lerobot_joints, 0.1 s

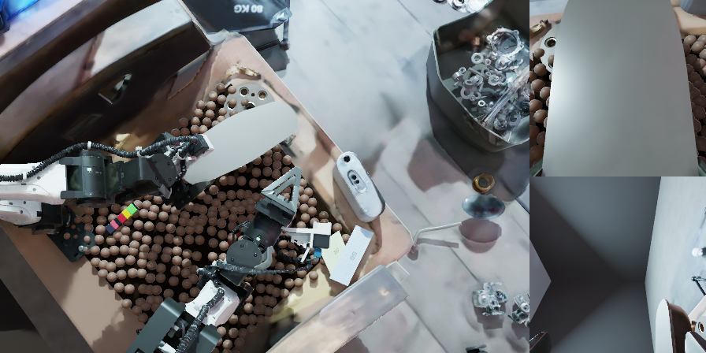R joints 11 92 19 75 -4 91, 391 -109 178, 96 27 4, 3 2 -100, 90. L joints -37 67 39 -21 -17 -17, 281 50 126, 68 -14 -72, -23 -97 -2, 85. Camera 214 -218 1123, 15 16 -98, 72 -69 0
{"right_j1.pos": 11.4, "right_j2.pos": 92.0, "right_j3.pos": 19.2, "right_j4.pos": 75.0, "right_j5.pos": -4.0, "right_j6.pos": 90.7, "right_grip.pos": 95, "left_j1.pos": -36.6, "left_j2.pos": 66.7, "left_j3.pos": 38.8, "left_j4.pos": -20.9, "left_j5.pos": -17.1, "left_j6.pos": -17.1, "left_grip.pos": 90}

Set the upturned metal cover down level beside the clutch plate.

{"right_j1.pos": 11.3, "right_j2.pos": 92.6, "right_j3.pos": 18.5, "right_j4.pos": 73.0, "right_j5.pos": -4.1, "right_j6.pos": 90.2, "right_grip.pos": 96, "left_j1.pos": -41.4, "left_j2.pos": 63.3, "left_j3.pos": 34.8, "left_j4.pos": -21.9, "left_j5.pos": -30.9, "left_j6.pos": -31.4, "left_grip.pos": 53}
